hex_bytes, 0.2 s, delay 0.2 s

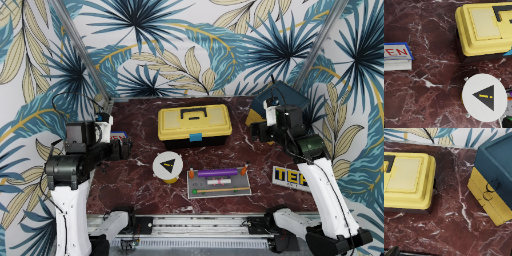R 252 635 436, -12 66 75, 99 0 15, 93. L -270 610 348, 13 74 66, 99 -11 -7, 93. Camera 974, -2 83 56, 100 2 0

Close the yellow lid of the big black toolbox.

done
